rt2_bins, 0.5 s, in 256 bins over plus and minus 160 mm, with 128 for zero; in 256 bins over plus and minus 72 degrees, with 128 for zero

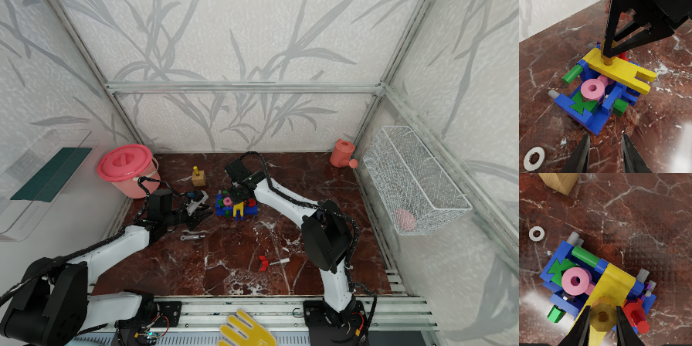R 393 27 122, 44 28 -85, 53 -85 -1, 24. L 322 140 114, 49 -71 -51, -82 -57 0, 27. Camera -53 -57 797, 64 0 -77, 0 -100 0

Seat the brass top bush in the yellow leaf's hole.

0 128 128 120 128 128 128 219 128 128 128 128 128 128 182
